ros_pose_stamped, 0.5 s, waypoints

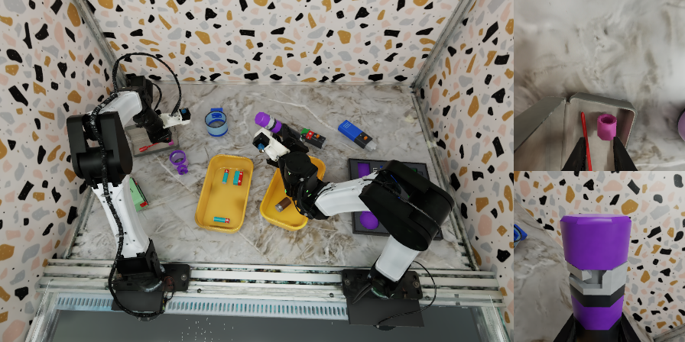R 368 -37 189, 98 20 -3, 16 -69 70, 35. L 453 343 41, 20 -11 -97, -88 -46 -13, 24. Camera -136 0 842, 50 3 -87, 3 -100 -2
right_pose: {position: {x: 0.3675, y: -0.0373, z: 0.1888}, orientation: {x: 0.632, y: 0.339, z: 0.667, w: 0.199}}
right_gripper: {position: 0.0349}
left_pose: {position: {x: 0.4526, y: 0.3432, z: 0.0408}, orientation: {x: -0.846, y: 0.520, z: -0.114, w: 0.008}}
left_gripper: {position: 0.0243}

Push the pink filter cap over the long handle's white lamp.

right_pose: {position: {x: 0.3674, y: -0.0374, z: 0.1887}, orientation: {x: 0.632, y: 0.339, z: 0.667, w: 0.199}}
right_gripper: {position: 0.0214}
left_pose: {position: {x: 0.4496, y: 0.3455, z: 0.0398}, orientation: {x: -0.848, y: 0.519, z: -0.107, w: 0.002}}
left_gripper: {position: 0.0251}
